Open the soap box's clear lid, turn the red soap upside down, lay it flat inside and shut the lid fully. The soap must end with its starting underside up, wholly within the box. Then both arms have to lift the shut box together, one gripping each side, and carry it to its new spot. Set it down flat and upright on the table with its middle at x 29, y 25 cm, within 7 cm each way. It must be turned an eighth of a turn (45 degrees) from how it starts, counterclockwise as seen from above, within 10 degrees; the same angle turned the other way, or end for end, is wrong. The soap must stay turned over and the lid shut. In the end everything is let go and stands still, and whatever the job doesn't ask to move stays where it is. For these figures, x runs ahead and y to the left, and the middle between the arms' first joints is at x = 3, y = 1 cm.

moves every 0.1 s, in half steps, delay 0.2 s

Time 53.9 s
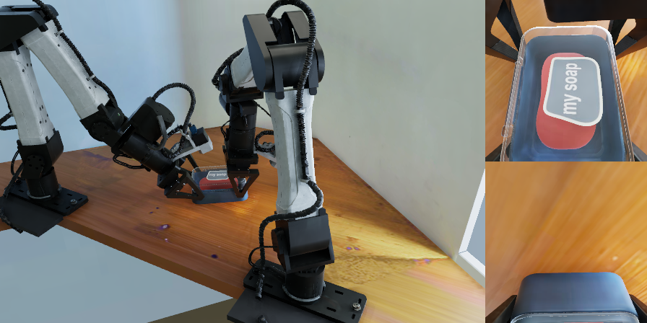C530 R499637464489599497512499401086 L478637460573567509509503400084

R500504500503500500504
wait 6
R500476500 L500474500
R499448498500500500500 L498448501
R487422509501494502500 L489422505503494500500
R478400521506488501500 L479402512506488498500
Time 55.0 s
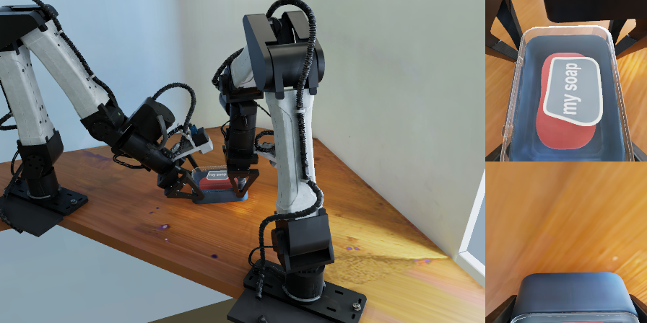C530 R498637463489599497512498401086 L478637460572569509509503400084

R461412538511476502500 L465414523513476498500
R447436550516468506500 L454438533517466500500
R455460540513472505500 L461462525514470500500
R446476548515468507500 L455478530515468504500
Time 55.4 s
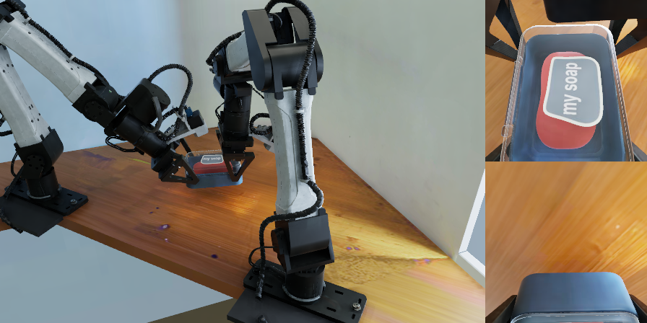C530 R494626468488599499521501402086 L474626463570569517518505402084

R436480555516464508500 L448480534516464506500
R444480549513468508500 L454480533515468504500
R438480551516466508500 L451480535518466504500
R433478555517464510500 L448478537520464503500
